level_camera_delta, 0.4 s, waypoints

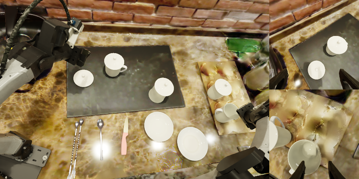R 665 713 246, 37 87 34, 54 10 -84, 43. L -103 606 437, 33 66 67, 90 0 -45, 92. Camera 862, 18 89 41, 98 -20 0

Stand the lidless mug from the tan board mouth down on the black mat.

R511556502500501501499 L500500500500500500501
